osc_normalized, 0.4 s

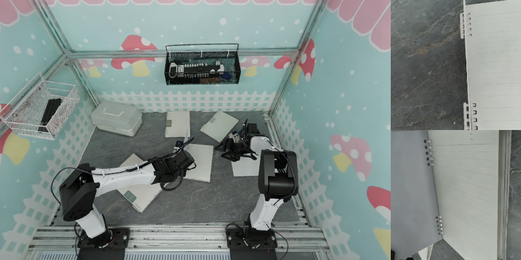R 365 -198 104, 22 75 -62, -19 -59 -78, 61. L 296 9 119, 68 -6 -73, -17 -98 -8, 24. Camera -130 -79 882, 64 1 -77, 0 -100 -1

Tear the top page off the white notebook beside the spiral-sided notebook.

[-0.004, 0.031, -0.331, 0.017, 0.030, 0.041, -0.27, 0.049, 0.239, -0.044, -0.492, 0.102, 0.001, 0.52]
